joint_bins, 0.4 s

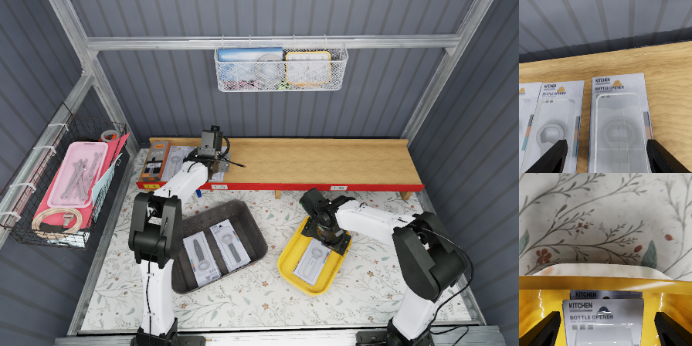R joints 32 103 64 -46 12 64, 298 -159 33, 16 -13 -98, -55 -83 2, 87. L joints -13 123 98 -20 -16 1, 576 213 129, 72 11 -68, -4 -98 -19, 76. Camera -107 54 902, 62 -1 -78, -2 -100 -1

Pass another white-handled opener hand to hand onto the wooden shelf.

128 128 128 128 128 128 237 128 128 127 128 128 128 208
